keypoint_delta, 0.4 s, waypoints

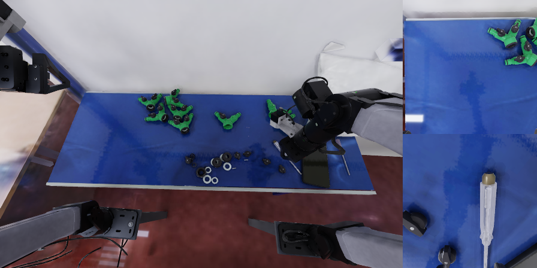R 257 489 161, 0 100 0, 88 0 47, 37. L -344 245 243, 2 88 48, 100 1 -6, 92. Camera 548, -3 90 43, 100 4 0

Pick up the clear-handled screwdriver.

R508496518496500496503500502 L500500500
